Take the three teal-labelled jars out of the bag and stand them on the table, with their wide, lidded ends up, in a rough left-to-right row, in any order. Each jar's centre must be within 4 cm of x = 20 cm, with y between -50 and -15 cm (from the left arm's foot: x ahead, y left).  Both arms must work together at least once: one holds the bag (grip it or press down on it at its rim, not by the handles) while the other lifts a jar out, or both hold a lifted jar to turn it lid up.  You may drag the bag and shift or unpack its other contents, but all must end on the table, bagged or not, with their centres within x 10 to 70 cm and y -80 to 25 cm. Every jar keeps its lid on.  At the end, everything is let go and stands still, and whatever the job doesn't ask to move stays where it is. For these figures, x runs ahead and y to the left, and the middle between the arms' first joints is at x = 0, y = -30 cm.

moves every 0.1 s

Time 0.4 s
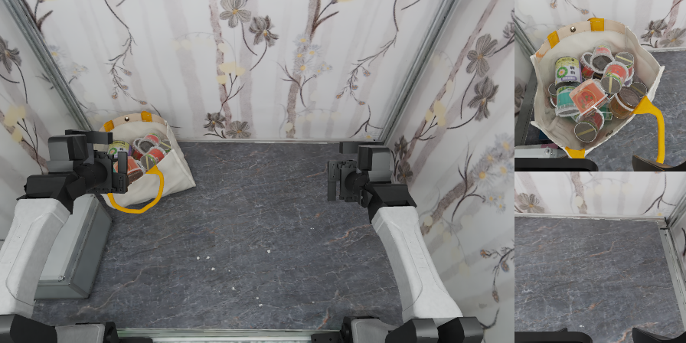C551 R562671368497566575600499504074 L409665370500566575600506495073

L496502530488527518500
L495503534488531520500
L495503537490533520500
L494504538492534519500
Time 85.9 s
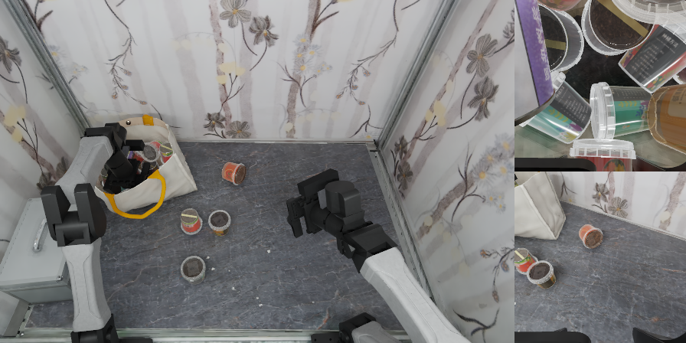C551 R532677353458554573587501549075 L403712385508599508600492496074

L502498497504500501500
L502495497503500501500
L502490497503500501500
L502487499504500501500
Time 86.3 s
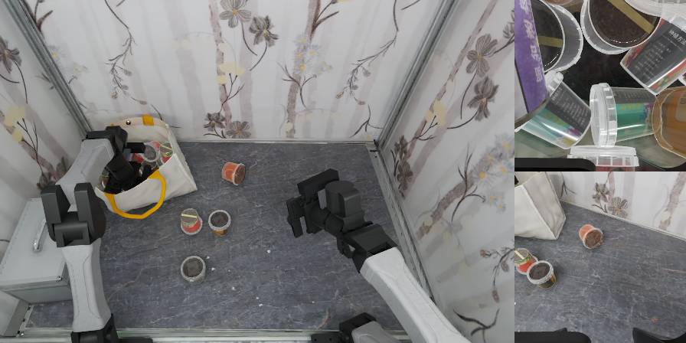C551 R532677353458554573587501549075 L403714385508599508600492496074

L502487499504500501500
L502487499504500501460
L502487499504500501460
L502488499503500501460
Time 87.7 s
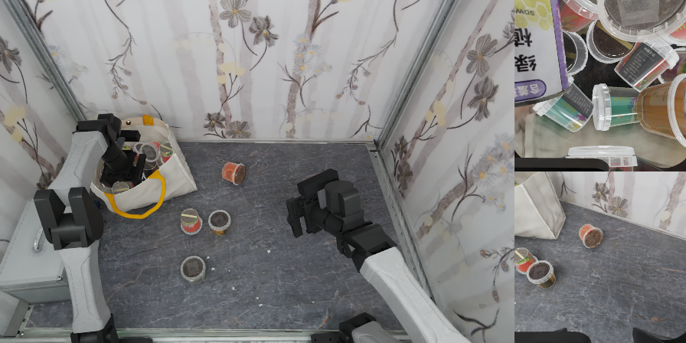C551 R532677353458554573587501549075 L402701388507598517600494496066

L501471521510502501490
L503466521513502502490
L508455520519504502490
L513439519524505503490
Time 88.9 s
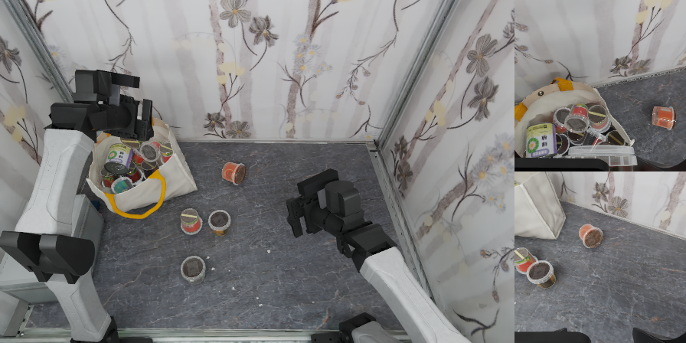C551 R532677353458554573587501549075 L427647399519561577597500476066

L577497506506517485490
L578509510503518485490
L575521512499517486490
L573528514497517487490
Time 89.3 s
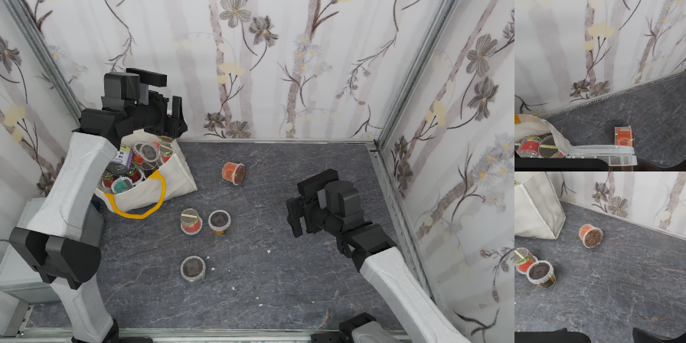C551 R532677353458554573587501549075 L451644403540548578591491459066

L571543519494516489490
L571558521491515491490
L568567521489514492490
L566567520489514492490
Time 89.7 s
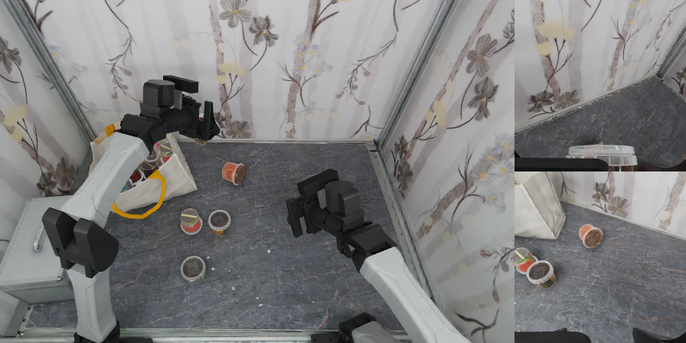C551 R532677353458554573587501549075 L472655410555545571583482447066

L562567517490513493490
L561565515491513494490
L560563511492513495490
L560560509494513495490
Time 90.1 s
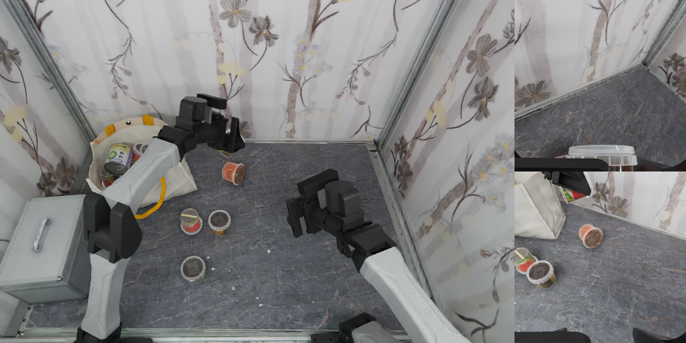C551 R532677353458554573587501549075 L490676415564547561575474440066

L559557505495512496490
L558557502496512497490
L556559497496512498490
L555561494497511499490
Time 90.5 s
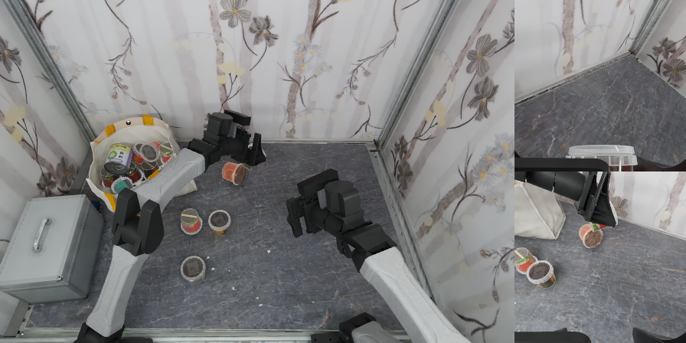C551 R532677353458554573587501549075 L507693416571547552568471433066

L548562491496510499490
L543562490497509500490
L530555492497507500490
L521548494498505500490
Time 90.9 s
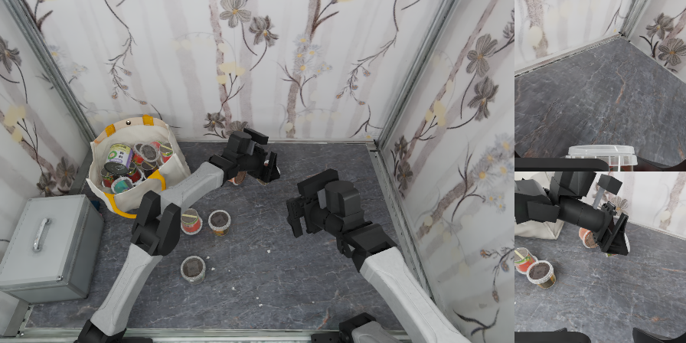C551 R532677353458554573587501549075 L519709413574548546564470429066

L512539497498504499490
L506537497497503500490
L503542494495503501490
L502547492494503502490
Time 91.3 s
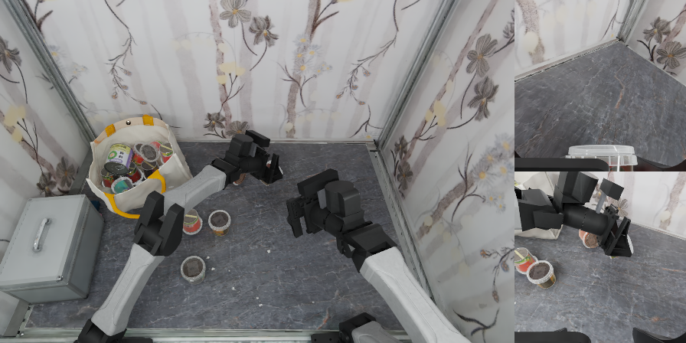C551 R532677353458554573587501549075 L520711414576544548562471427066

L502545492493503503490
L502539492494503502490
L502533493495503502490
L502529493495503501490
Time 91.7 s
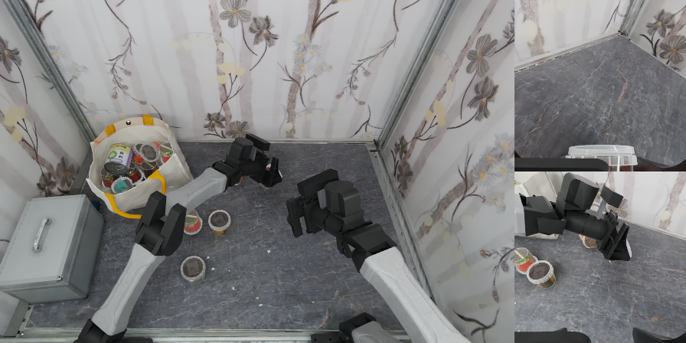C551 R532677353458554573587501549075 L520714414576546547563471428066

L503528493495503501490
L503528493495503501490
L502525494496502502490
L502517496497502501490
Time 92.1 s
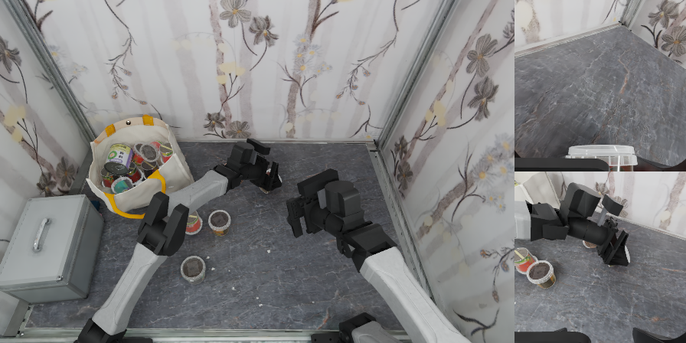C551 R532677353458554573587501549075 L520721413576548544562469428066

L502505498
L502497499
L501497500
L501497500
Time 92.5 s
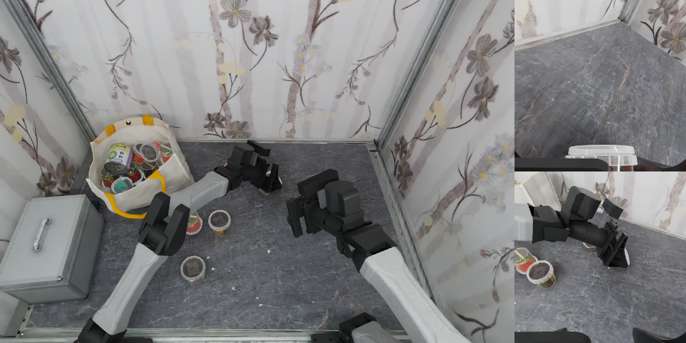C551 R532677353458554573587501549075 L521722412576549543561468427066

L501497501
L501497501
L501497501
L501497501
L501497501
L501497501
L500497502
L500498502
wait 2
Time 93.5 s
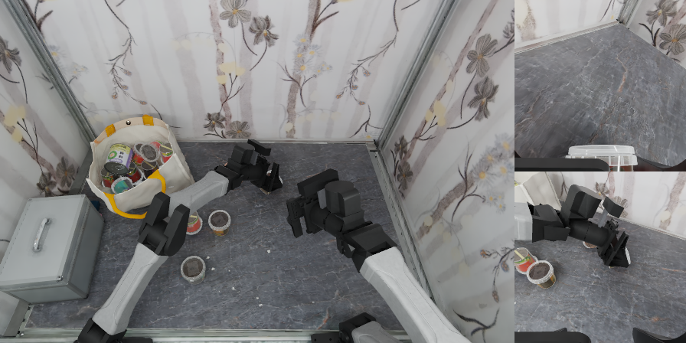C551 R532677353458554573587501549075 L521721412577548543561468427066

hold
hold
hold
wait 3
L499499500500499500514
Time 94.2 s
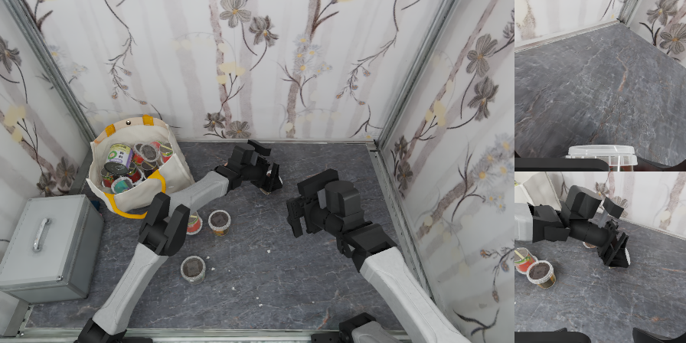C551 R532677353458554573587501549075 L521721412576548543561468427066

L499499500500499500510
L499499500500499500509
hold
L493490500
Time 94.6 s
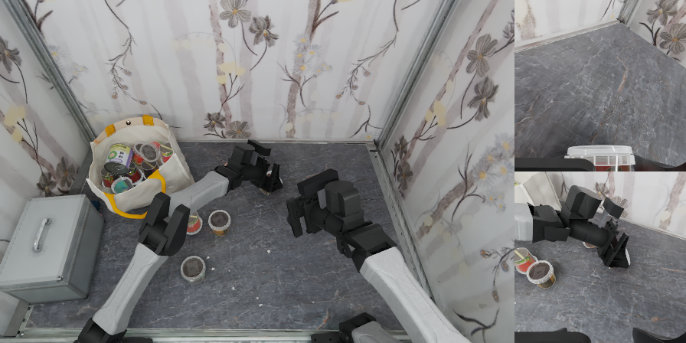C551 R532677353458554573587501549075 L521721412576548543561468427074

L488480499
L479466499499497500500
L473449498498496499500
R491498506498501504500 L465433502498491497500
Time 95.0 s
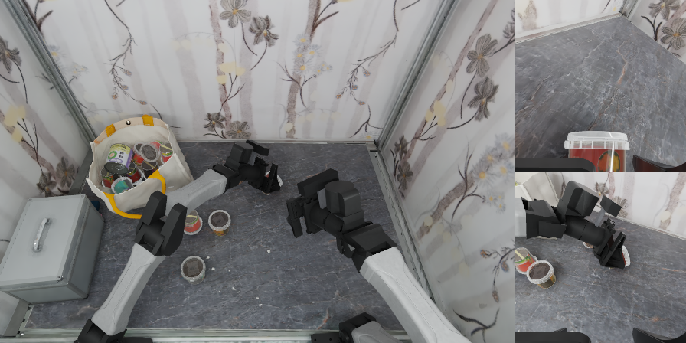C551 R532677353458554573587502549075 L518718409575552541563466430074

R481496512496502507500 L459422507499487495500
R464492522492504514460 L452419506497483495500
R450486529490506519460 L448423503495480495500
R442484533488508523460 L446430500494478495500
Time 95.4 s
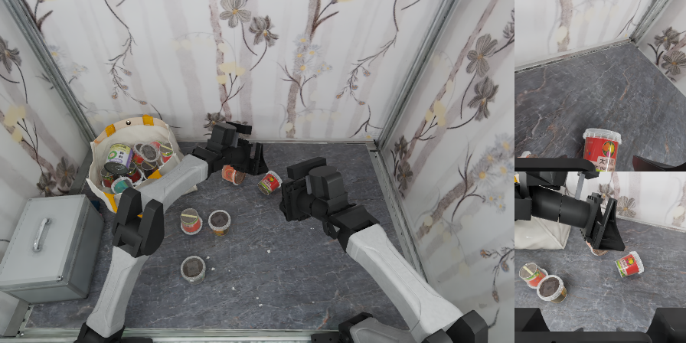C551 R521676361454556569587516546027 L505697411570552550571460442074

R439484533486510525463 L445435498494476495500
R439484532485510526485 L443438496494474495500
R438484532485510526500 L441439495494473495500
R437484533485510526500 L438440495495471496500
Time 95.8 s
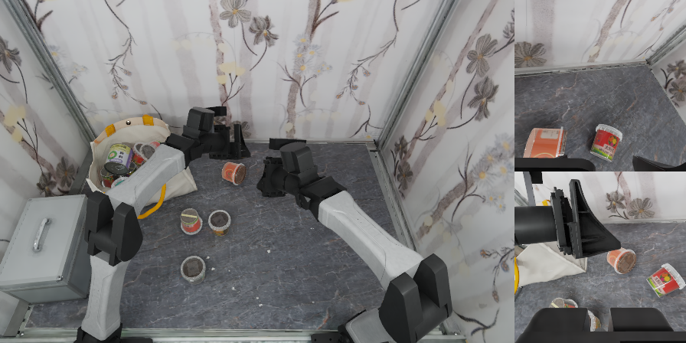C551 R501672373448554566585541533000 L489679409558554561581454464074

R436485532485509526500 L436441495496470496500
R436485532484508527500 L434444495498468496500
R435485531484508527500 L433446496499466496500
R435484530484507528500 L429450495499464496500
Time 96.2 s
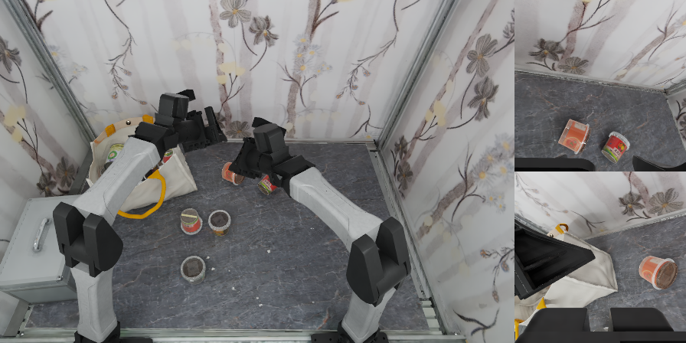C551 R481668386442549565574564518000 L470665407539557572587451492074

R434484529485506528500 L426453495500463496500
R434486529485506529500 L423455496501462495500
R434489529486506530500 L421456496502461494500
R434495528487507532500 L419461497502460494500
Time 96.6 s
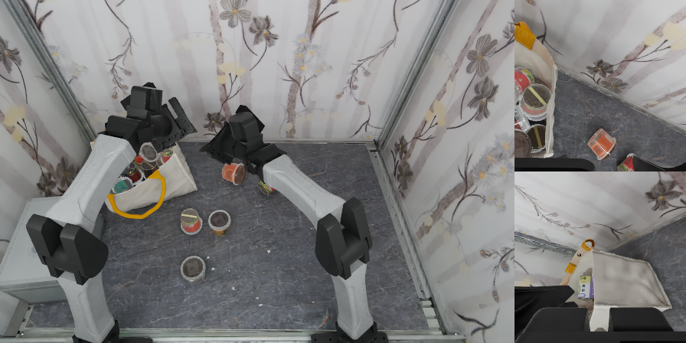C551 R460663398433536565553585507000 L448658406512561578582450527074

R434500528488508533500 L418466497501459494500
R439508524488508533500 L418477498499459495500
R445512522488508533500 L419487500497460496500
R462520515488507526500 L426507504492462497500
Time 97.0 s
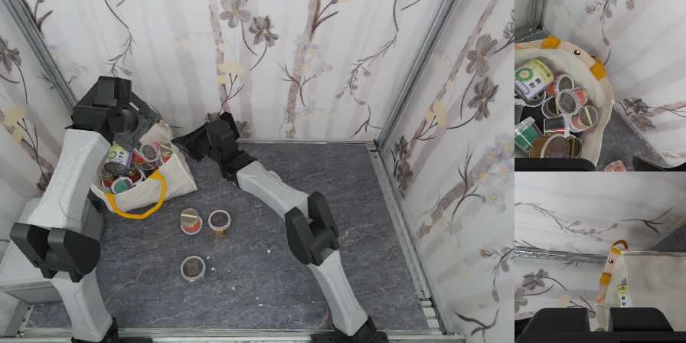C551 R439664405428516567521598499000 L424653404483566573563450559074

R476524511490505519500 L433530507487464498500
R489524507493504511500 L447553506484467498500
R496525505495503506500 L458563504483469499500
R498526502496502502500 L469563498484472500500
